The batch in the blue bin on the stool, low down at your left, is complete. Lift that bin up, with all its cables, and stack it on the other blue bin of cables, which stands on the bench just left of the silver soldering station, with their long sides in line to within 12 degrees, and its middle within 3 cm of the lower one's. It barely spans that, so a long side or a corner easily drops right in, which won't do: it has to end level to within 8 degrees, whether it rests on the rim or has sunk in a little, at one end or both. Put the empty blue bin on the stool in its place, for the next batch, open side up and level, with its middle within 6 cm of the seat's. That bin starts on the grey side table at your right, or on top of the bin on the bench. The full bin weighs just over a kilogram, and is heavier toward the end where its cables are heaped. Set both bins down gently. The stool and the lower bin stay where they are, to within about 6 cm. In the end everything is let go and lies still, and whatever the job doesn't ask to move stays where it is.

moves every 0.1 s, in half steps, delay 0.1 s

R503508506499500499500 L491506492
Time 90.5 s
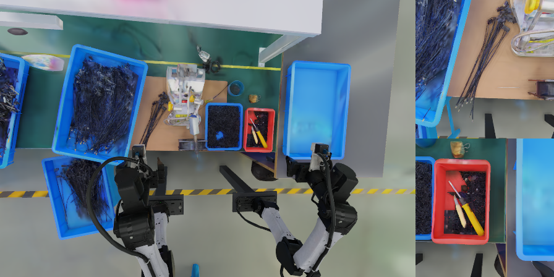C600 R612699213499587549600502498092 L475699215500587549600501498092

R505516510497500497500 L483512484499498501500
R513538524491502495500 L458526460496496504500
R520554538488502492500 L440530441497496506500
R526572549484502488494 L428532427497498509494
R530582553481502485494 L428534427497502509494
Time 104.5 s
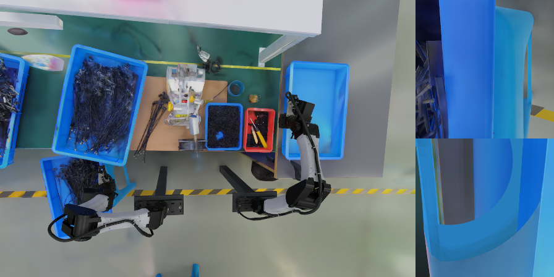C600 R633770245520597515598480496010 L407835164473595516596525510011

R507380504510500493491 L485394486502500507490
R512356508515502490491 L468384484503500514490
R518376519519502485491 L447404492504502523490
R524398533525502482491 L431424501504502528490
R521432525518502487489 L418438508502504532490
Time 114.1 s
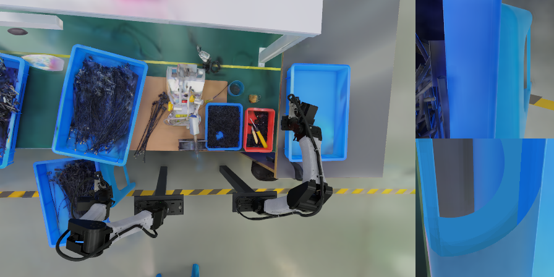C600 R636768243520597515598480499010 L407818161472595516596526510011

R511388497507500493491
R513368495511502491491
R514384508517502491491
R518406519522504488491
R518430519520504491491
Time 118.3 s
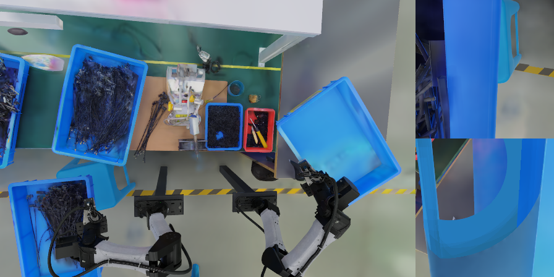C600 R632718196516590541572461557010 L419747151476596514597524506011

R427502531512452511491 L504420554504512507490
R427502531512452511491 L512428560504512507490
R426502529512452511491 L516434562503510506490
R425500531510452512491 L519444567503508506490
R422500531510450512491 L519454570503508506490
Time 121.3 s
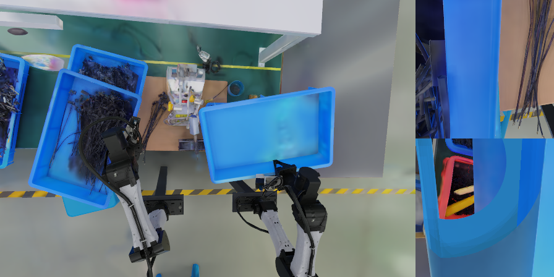C600 R598716205490589543480455587010 L458732231490595528593519468011

R448484517505482524491 L489512564489500523490
R450484516504482525491 L489516564489500523490
R450484516504482525491 L487518567489498523490
R449486513504482525491 L487520575489498523490
R452490507504484523491 L485520560491498524490
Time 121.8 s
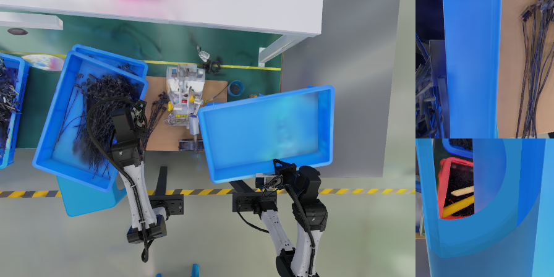C600 R597716206488589544479455586010 L463733245492595529592519465011

R459492503502486521491 L483524547491498524490
R467494500501490517491 L479522537491494524490
R476496499500494514491 L474522539491494524490
R482496499500496511491 L474522536491494524490
R487498499500496508491 L474520531489494526490
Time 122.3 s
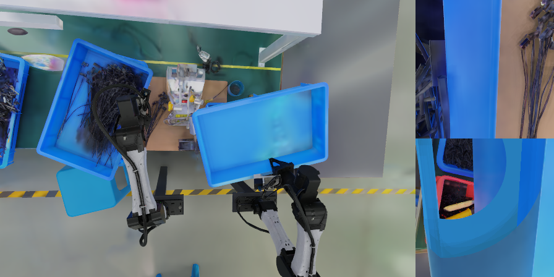C600 R592715207480587544477452585010 L466735254493595529591518463011

R493500499 L474520525489494526490
L472518523491494527490
L471518522491496527490
L471518522491496527490
L469518518491496527490
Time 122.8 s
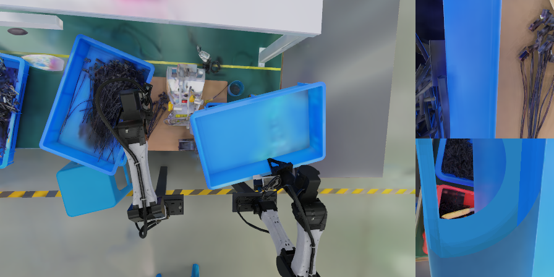C600 R591714207476587544478451584010 L467737258493596528591517463011

L468516514491496527490
L466514510491494527490
L466512507491494527490
L466512507491494527490
L466514507491496527490
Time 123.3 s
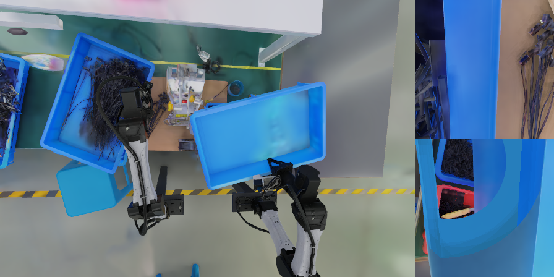C600 R591714207476587544478451584010 L467737259493596528591518463011

L466512504492496526490
L467508500495496523490
L469500498496496521490
L470494497499496518490
L476494497499496516490
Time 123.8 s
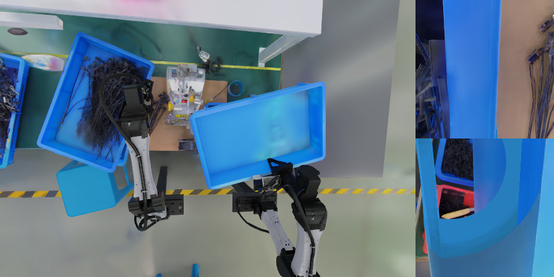C600 R591714207476587544477451584010 L466740260487596525590522463011

L481496496498498511490
L489496498499498507490
L494498500
hold
hold
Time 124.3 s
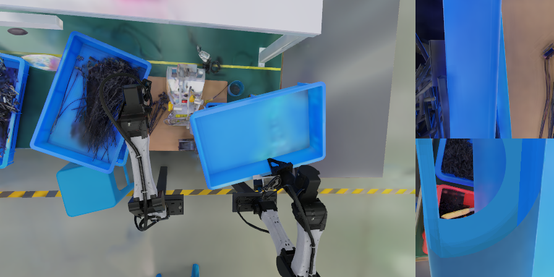C600 R591714207476587544477451584010 L463739260481595525589527464011

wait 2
L498518496
L494532495
L494532492
L495544479
L493548472491500497490
L494538475494500497490
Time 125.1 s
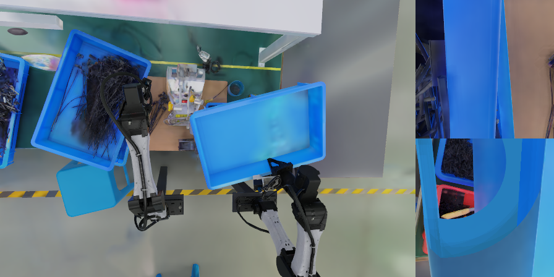C600 R591714207476587544477451584010 L463742262481595526589528464011

L496528477
L497522480
L497516480
L496518477
L496522475
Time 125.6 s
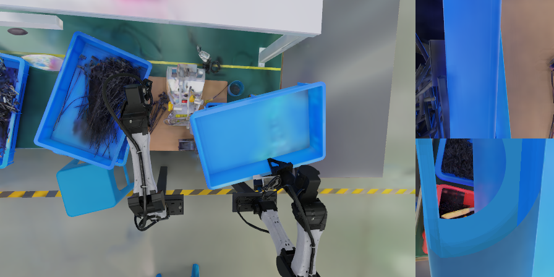C600 R591714207476587544477451584010 L463747262481595527589528463011

L498520473
L498526470493498499490
L496532469493498499490
L496532469493498499490
L498532468491498497490
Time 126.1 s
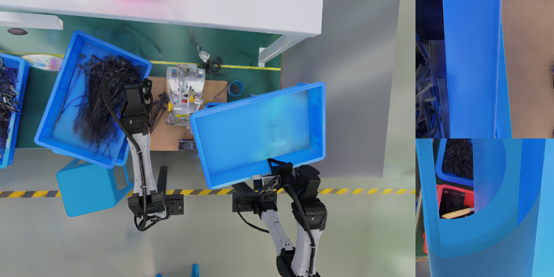C600 R591715207476587544477451584010 L463747263481594528589529464011

L499530466490498496490
L499530466490498496490
L499530466490498496490
L499530466490498496490
L500530467490498496490
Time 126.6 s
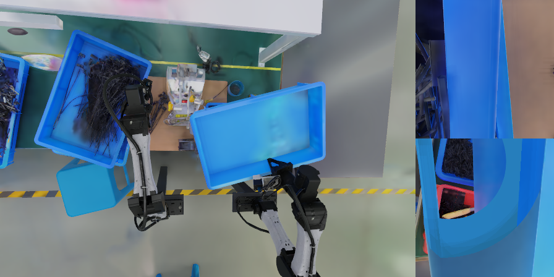C600 R591715207476587544477451584010 L463747263480593530588530464011

L499530469487500496490
L501528473487500496490
L502528477487500496490
L502526480490500496490
L504526484490500496490
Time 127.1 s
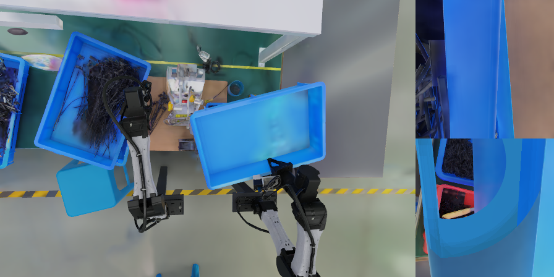C600 R591715207476587544477451584010 L462747261480593530589530465011

L504524487490500496490
L504524490491500497490
L504524490491500497490
L504522490491500497514
L504520490491500497509
L504516493493500496520
L514510508500502489512
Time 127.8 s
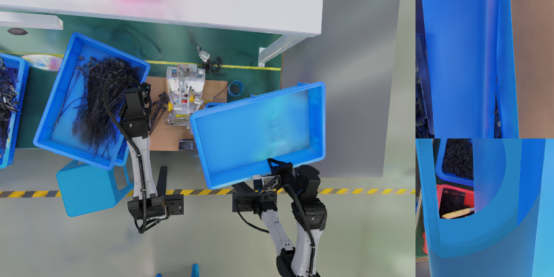C600 R591715207476587544477451584010 L460747258475594525588533464024

L522506515502502486512
L525502520504504484506
L529494522505504483505
L532484524508504483500
L535460524511504483506
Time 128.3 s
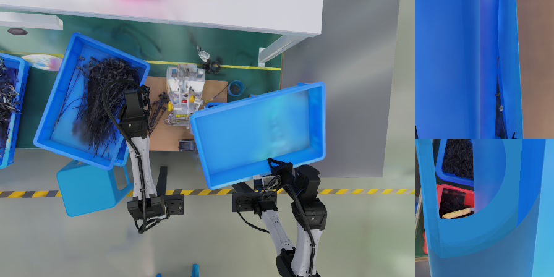C600 R591715207476587544477451584010 L459748255474594520587532463039

L538438524514504483505
L543418521518502481509
L550404517521502481507
L557394504525498479509
L559390495530494476506
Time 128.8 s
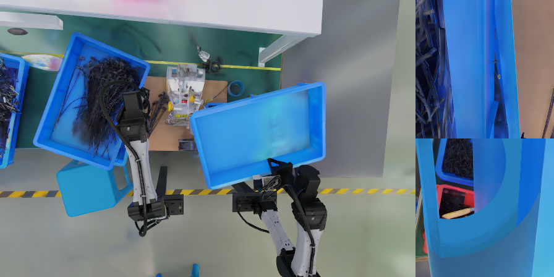C600 R591715207476587544477451584010 L459739250474595516587530462053

L570394478533490471505
L575400464536486465500
L583412444534482458500
L587428425531478452500
L597438423531476447500
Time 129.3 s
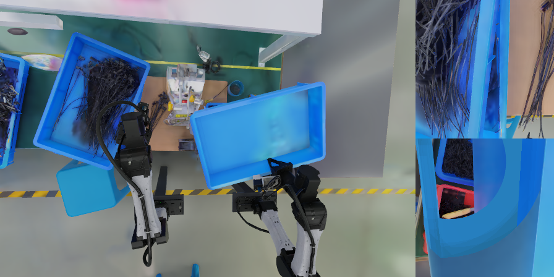C600 R591715207476587544477451584010 L463719237476593528592531476059

L602438423532476442500
L614436431534476441506
L623436440532478440506
L627440455528480438500
L626446465524480440500
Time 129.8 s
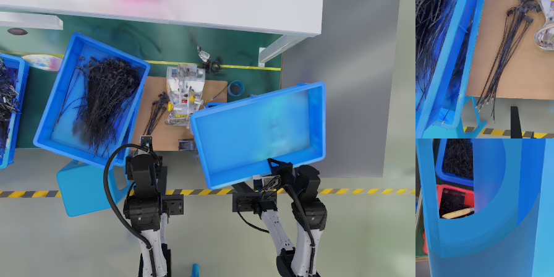C600 R591715207476587544477451584010 L476704217487589544599516497064

L625452478519482441500
L623450483517484444500
L618450488517484447500
L617444492517486450500
L613442491520484453505
